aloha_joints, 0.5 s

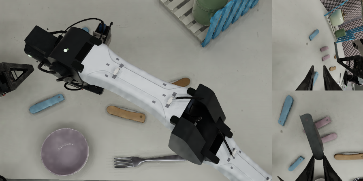R joints 59 146 143 -82 14 80, 296 116 79, 25 -3 -97, -34 -94 -6, 20. L joints 22 87 34 -8 59 -4, 315 273 75, 55 -71 -45, -13 -60 79, 21. Camera -2 -3 853, 32 1 -95, 1 -100 -1
[0.383, 1.518, 0.595, -0.142, 1.028, -0.066, 0.22, 1.021, 2.543, 2.502, -1.424, 0.242, 1.392, 0.21]

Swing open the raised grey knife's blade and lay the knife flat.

[0.384, 1.518, 0.595, -0.140, 1.035, -0.066, 0.21, 1.023, 2.575, 2.512, -1.457, 0.256, 0.249, 0.00]
